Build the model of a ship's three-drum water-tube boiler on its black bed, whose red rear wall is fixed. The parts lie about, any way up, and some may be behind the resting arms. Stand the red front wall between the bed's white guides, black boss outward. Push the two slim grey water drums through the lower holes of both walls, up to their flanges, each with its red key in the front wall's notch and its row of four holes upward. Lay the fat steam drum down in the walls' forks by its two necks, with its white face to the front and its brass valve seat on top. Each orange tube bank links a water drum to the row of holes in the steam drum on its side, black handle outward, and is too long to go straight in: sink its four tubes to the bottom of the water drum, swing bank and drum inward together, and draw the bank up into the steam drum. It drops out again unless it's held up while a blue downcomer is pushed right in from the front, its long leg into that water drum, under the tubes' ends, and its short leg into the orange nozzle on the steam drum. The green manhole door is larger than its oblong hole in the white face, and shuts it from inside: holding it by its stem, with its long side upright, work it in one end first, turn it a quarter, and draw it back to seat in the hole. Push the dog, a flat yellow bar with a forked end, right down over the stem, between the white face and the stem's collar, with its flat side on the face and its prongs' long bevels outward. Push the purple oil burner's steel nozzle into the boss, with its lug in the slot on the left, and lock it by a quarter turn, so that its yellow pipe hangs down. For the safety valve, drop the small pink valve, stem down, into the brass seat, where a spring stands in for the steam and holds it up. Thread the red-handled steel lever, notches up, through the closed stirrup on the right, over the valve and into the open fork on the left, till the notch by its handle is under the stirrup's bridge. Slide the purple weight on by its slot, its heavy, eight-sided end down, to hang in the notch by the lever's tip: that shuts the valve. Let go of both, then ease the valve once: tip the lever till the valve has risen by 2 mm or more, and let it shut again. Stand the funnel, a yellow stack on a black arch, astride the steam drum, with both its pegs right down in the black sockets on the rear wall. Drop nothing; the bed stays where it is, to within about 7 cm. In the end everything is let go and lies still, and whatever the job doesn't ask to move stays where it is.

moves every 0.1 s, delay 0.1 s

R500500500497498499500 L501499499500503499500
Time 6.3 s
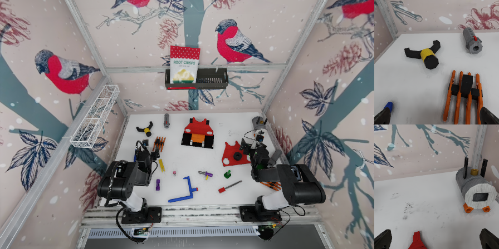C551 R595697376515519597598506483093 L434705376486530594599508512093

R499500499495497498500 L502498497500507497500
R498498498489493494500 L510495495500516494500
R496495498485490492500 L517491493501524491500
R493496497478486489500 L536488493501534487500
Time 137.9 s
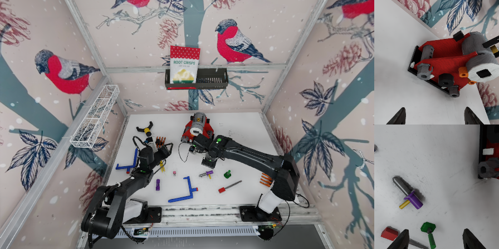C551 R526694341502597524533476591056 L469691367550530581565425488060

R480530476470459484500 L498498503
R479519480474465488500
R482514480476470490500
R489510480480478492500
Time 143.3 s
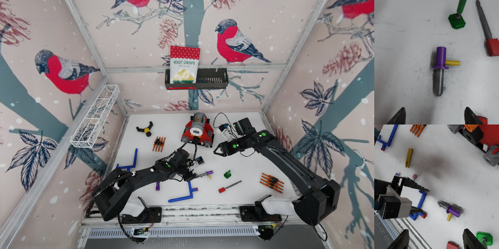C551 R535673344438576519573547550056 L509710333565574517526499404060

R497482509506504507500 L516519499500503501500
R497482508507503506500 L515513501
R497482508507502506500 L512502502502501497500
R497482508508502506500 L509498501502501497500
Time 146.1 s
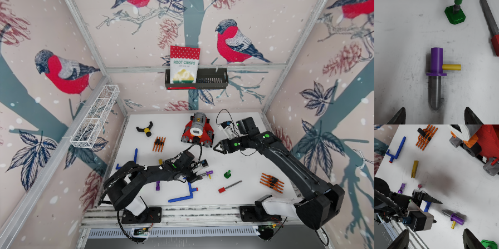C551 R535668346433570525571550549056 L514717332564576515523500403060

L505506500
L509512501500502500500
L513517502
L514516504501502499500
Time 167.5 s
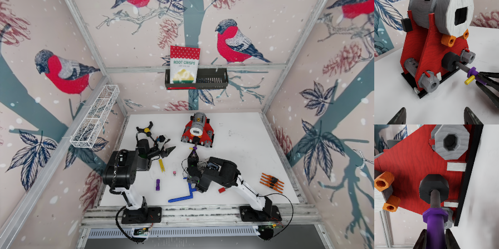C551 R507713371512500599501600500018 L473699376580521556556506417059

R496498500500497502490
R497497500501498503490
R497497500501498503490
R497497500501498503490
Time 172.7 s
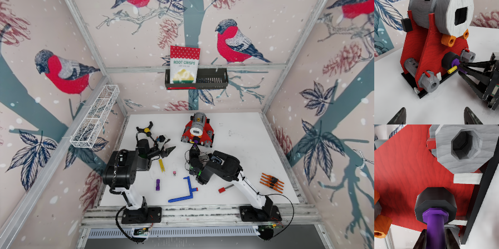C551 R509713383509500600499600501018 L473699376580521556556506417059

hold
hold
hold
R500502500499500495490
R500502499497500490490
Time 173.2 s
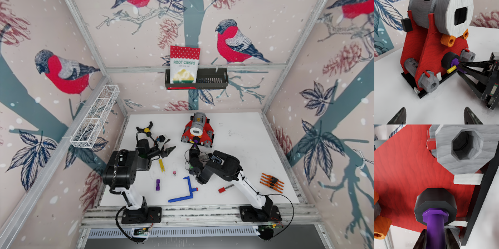C551 R509713383510500600499600501018 L473699376580521556556506417059

R501502499495500482490
R501502499493500475490
R501502499492501470490
R501502499490500466490
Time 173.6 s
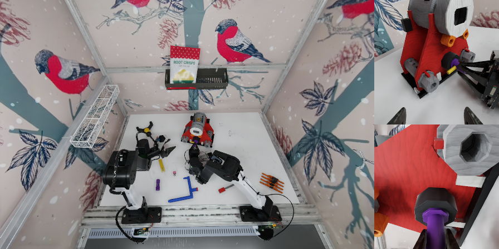C551 R509713383510501599509600498018 L473699376580521556556506417059

R501502499490500465490
R501502499489500464490
R502502499489500464490
R502502499489500464490
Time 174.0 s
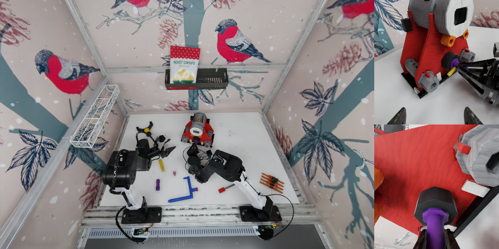C551 R509713383511505599532594492018 L473699376580521556556506417059

R502502499489500464490
R502502499489500464490
R502502499489499464490
R502502499489499464490
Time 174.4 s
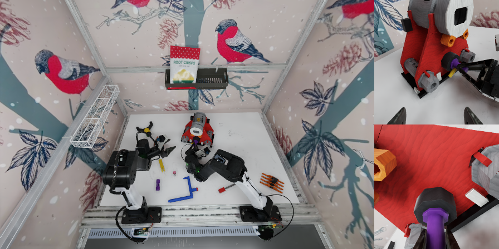C551 R509713383515510598559579483018 L473699376580521556556506417059

R503502499489499464490
R503502499489499464490
R503502499489499464490
R503502499489499463490
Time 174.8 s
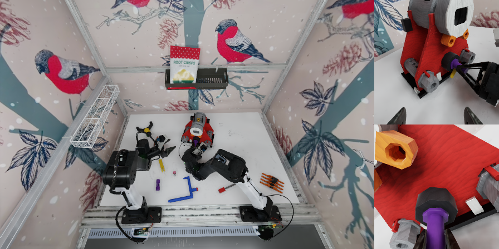C551 R509714383519513597578557477018 L473699376580521556556506417059

R503501499488498463490
R503501499488498463490
R503501499489498465490
R503501499490498468490
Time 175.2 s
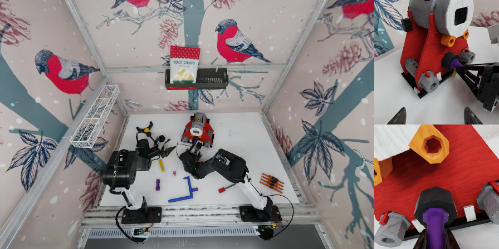C551 R509714383524515596591531473018 L473699376580521556556506417059

R503501499491498474490
R503501499492499479490
R503501499494499486490
R502501499495499490490
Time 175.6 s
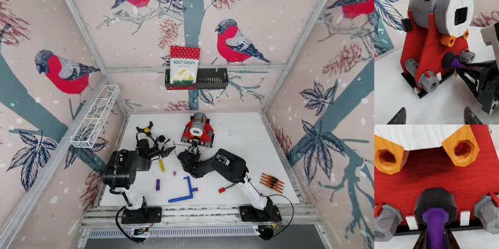C551 R509714383527516595595509471018 L473699376580521556556506417059

R503501499496499493490
R502501499497499494490
R502501499497498495490
R502501499497498496490
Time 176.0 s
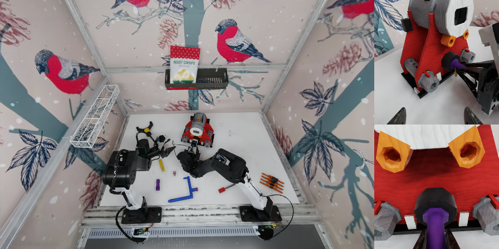C551 R510714383528517595596505471018 L473699376580521556556506417059

R502501499497498496490
R502501499498499497490
R502501499498499497490
R502501499498499497490
R502501499498499497490
R502501499497498497490
R502501499498499497490
R502501499498499497490
R502501499498499497490
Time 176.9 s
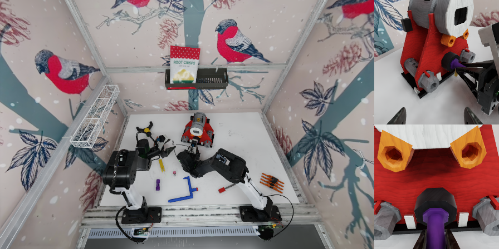C551 R510714383528517595596504471018 L473699376580521556556506417059

R502501499498499497490
R502501499498499497490
R502501499498499498490
R502501499498499498490
R502501499498499498490
R502501499498499498490
R502501499498499498490
R502501499498499498490
R502501499498499498490
R502501499
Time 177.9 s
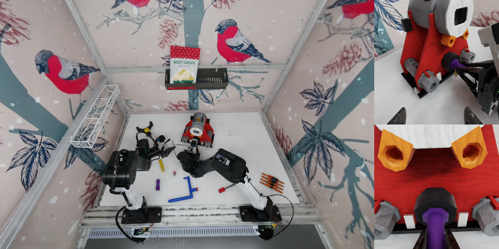C551 R510714383528517595596503471018 L473699376580521556556506417059

hold
R502501499
hold
hold
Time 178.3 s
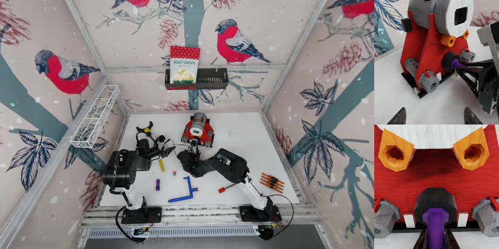C551 R510714383527518595596502473018 L473699376580521556556506417059

hold
R502497499501501500490
R502494499502502501490
R502492499503503501490
R501490499504503502490
R501490499503503502526 L499500500496499502500
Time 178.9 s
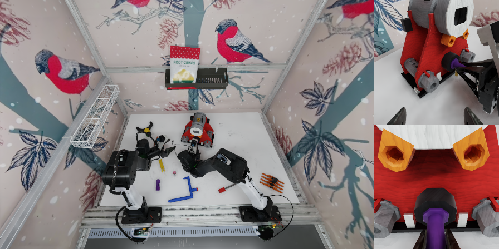C551 R510714383526518595596502473018 L473699376580521556556506417059

R501490499504503502526 L499499499493497503500
R499489491504503502518 L498498497486493506500
R497487484504503503500 L496496494481489508500
R495484477504503504500 L497499488472485512500
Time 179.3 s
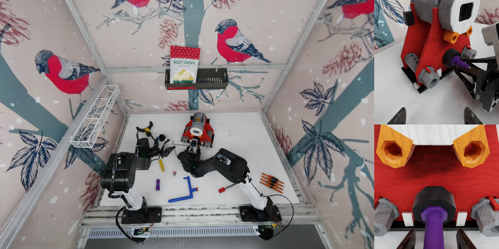C551 R510715383526519595596500473042 L473698376578527557559502419059

R492479472505503506500 L495507482464481514500
R496465467507499515500 L495518473455477516500
R502456466507495523500 L492526464449474518500
R519442470510490530509 L491531456445472519500
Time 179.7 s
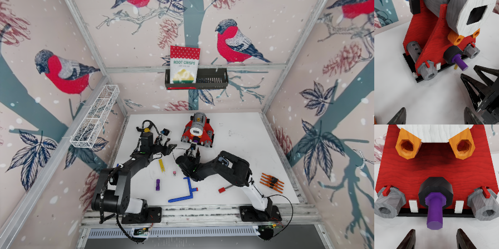C551 R508713376523520595597501476042 L475693374567546558568493427059

R523430477513486536509 L488532450444471521500
R529424485516483537512 L487530446445470522500
R530421491519481536508 L486531444445470523500
R529424496520482531506 L485532444445470523500
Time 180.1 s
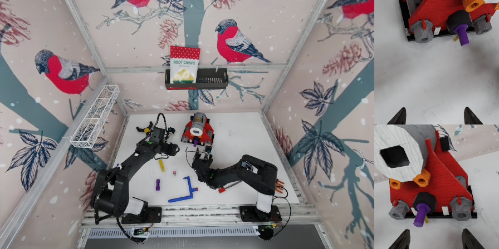C551 R521697365503518598596527492056 L478697364542583537586477455059

R526429496521483527500 L484529444446470524500
R516436495521484522500 L484522449450472522500
R512443493520486519500 L485515454454474521500
R506453493517489515500 L486510460461478518500
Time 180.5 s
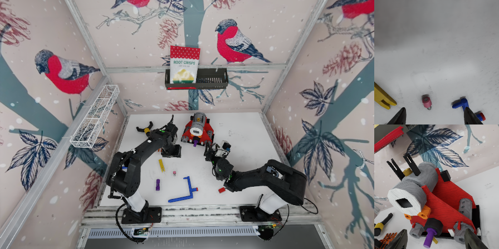C551 R532682363487502599588547510060 L478705354519598501597481488059

R503460493514491512500 L487505464466482516500
R500469495511495510500 L488503469473487513500
R499476497508497508500 L490501472478490510500
R499481498506499506500 L492510472484493507500
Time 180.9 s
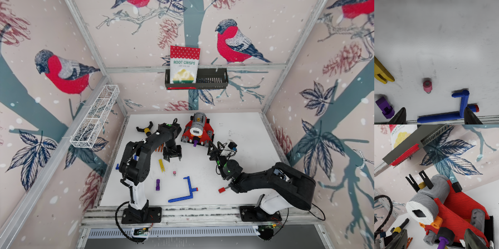C551 R533675362479492597582552522060 L477709350508597477600493507059

R500483499505500505500 L494518472488495505500
R501484499505501505500 L495521474490497504500
R502484500505501505500 L496520476492498504500
R502485500505501505500 L497512483494498503500
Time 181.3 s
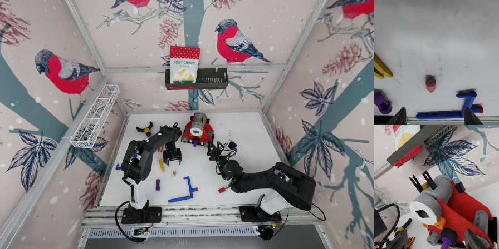C551 R533675362477491597582552524060 L476713346506595471599497511059

R502485500505501505500 L496507486494499503500
R502485499505502506500 L495504487494499503500
R502485499505502505500 L494503486494499503500
R502486499504502505500 L494502486493499503500
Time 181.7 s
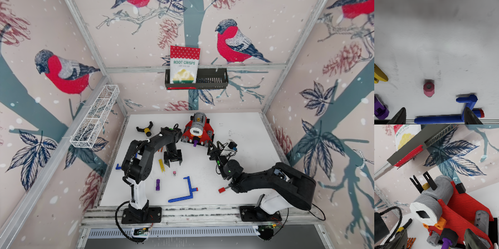C551 R533674362477491597582552525060 L476715346506596471599497511059

R502487499504502505500 L494502485493499503500
R502487499504502505500 L494502484493499503500
R502487500504502505500 L494502484493499503500
R502487499504502505500 L493502484493499503500
R502487499504502505500 L493502484493499503500
R502487499504502505500 L493502484492499503500
R502487499504502505500 L494502483492499503500
R502487499504502505500 L494502483493499503500
R502488500504502504500 L494502484493499504500
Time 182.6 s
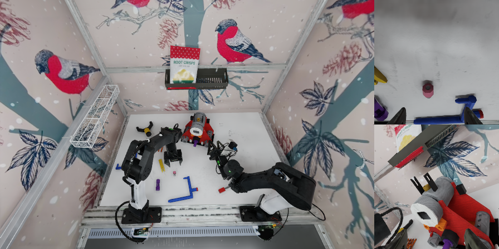C551 R533673362477489597581553525060 L477715346507596472599496511059

R502491501503502503500 L493502484493499504500
R501494501 L493501484493499504500
R501497501 L493501484493499504500
R500498501 L493501484493499504500
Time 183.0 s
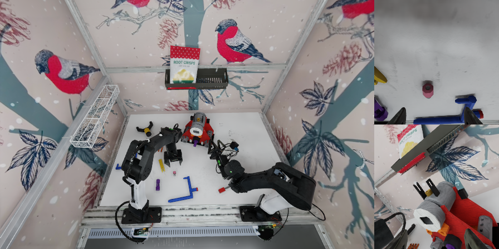C551 R534671362478486597580554526060 L477716346507596472599496511059

L493501484493499503500
L493502484493499504500
L493501484493499504500
L493501484493499503500
L493501484493499503500
L493501484493499504500
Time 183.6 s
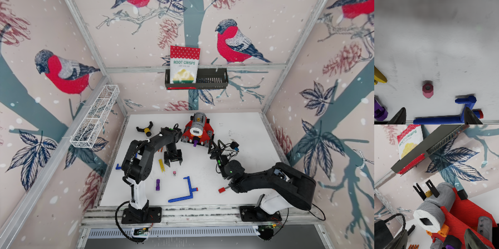C551 R534671362479486597580554525060 L477716346507596472599497512059

L493502484493499504500
L493502484493499503500
L493501484493499503500
L493501484493499503500
